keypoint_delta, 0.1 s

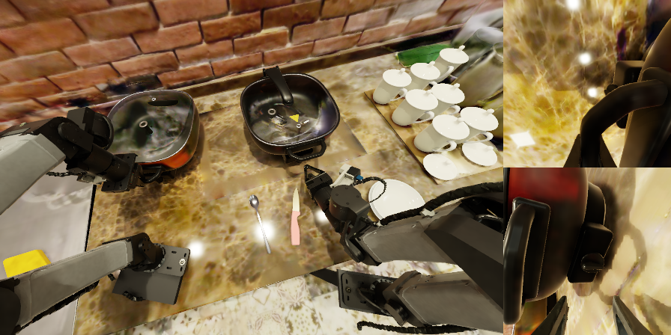R 152 510 227, -24 35 90, 39 89 -24, 45. L -358 459 186, -1 100 5, -5 -5 100, 13. Camera 567, -5 90 44, 100 6 0

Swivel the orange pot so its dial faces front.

R501500493501504499497496501 L511497499494499494499498521
